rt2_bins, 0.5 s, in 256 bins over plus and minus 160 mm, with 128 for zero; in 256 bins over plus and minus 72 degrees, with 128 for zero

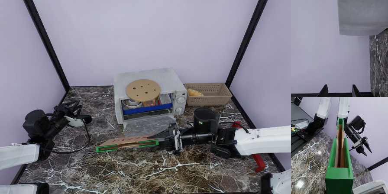R 139 4 225, -1 99 -13, 75 9 65, 15. L 350 325 202, 91 -41 0, 0 0 -100, 32. Camera -159 22 684, 75 0 -66, -2 -100 -2

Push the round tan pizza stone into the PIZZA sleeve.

0 122 125 94 124 171 140 255 113 39 130 128 128 111 169
